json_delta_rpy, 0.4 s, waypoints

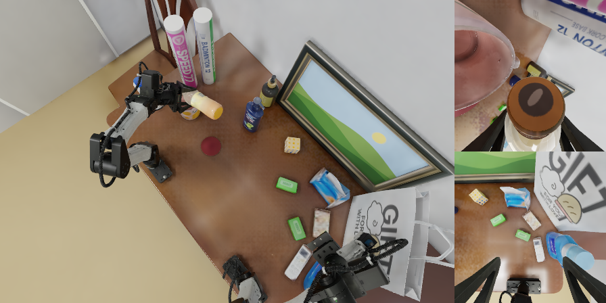R 279 -352 320, 48 1 -88, 2 -100 -1, 94. L 294 382 167, 83 -31 -46, 55 32 77, 65. Camera 88 -95 1083, 18 21 -96, 77 -64 0

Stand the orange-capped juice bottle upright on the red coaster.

{"right": {"position": {"x": 0.0, "y": 0.0, "z": 0.1}}, "left": {"position": {"x": 4.0, "y": -0.5, "z": 21.2}, "rotation": {"roll": 2.4, "pitch": -5.1, "yaw": -2.2}, "grip": 0.58}}
